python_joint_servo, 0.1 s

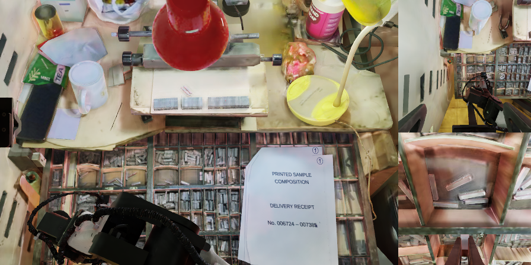R joints 67 148 92 -32 10 66, 196 165 -145, 17 -3 -98, 2 -100 3, 8. L joints 12 77 98 -85 5 11, 273 271 310, 45 0 -89, 0 -100 0, 94. Camera -36 -48 824, 49 -1 -87, -1 -100 0
right.servo_j([1.176, 2.583, 1.604, -0.550, 0.168, 1.153])
right.gripper.move(0.008)
left.servo_j([0.208, 1.349, 1.714, -1.476, 0.091, 0.185])
left.gripper.move(0.094)

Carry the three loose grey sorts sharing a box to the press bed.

right.servo_j([1.172, 2.346, 1.499, -0.608, 0.192, 1.113])
right.gripper.move(0.000)
